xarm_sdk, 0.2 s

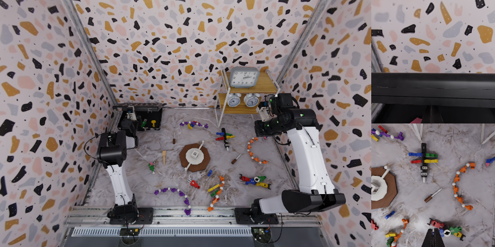R 293 -285 315, 44 5 -90, 8 -100 -2, 0. L 566 376 143, 100 9 -1, 9 -100 -4, 0. Camera -129 62 879, 64 -2 -77, 0 -100 2
right.set_servo_cartesian([293.5, -284.7, 314.9, -178.8, -26.1, 4.0])
right.set_gripper_position(0)
left.set_servo_cartesian([565.9, 376.1, 143.3, -109.3, -87.8, -65.7])
left.set_gripper_position(0)

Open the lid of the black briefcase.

right.set_servo_cartesian([293.3, -284.7, 314.9, -178.8, -26.0, 4.0])
left.set_servo_cartesian([603.5, 371.5, 185.3, -17.3, -85.6, -158.1])
